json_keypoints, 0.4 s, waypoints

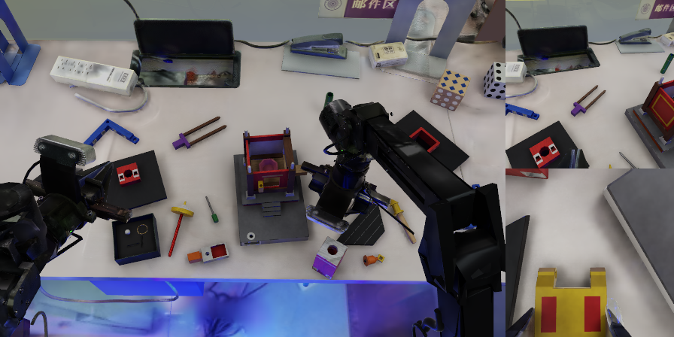R 373 -154 29, -15 8 -98, 48 88 0, 43. L 340 223 252, 87 -33 -36, -34 -94 6, 5. Camera 0 -2 862, 48 1 -88, -1 -100 -1
{"right": {"points": [391.5, -164.5, 147.0, 357.7, -182.0, 28.8, 388.0, -126.7, 28.8]}, "left": {"points": [235.9, 262.9, 295.3, 336.0, 211.0, 252.6, 344.5, 234.7, 251.0]}}

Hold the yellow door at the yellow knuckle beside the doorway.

{"right": {"points": [391.2, -164.8, 156.9, 360.2, -177.4, 38.8, 385.2, -131.8, 38.8]}, "left": {"points": [254.1, 233.2, 284.4, 350.1, 162.0, 263.9, 366.2, 193.5, 260.8]}}
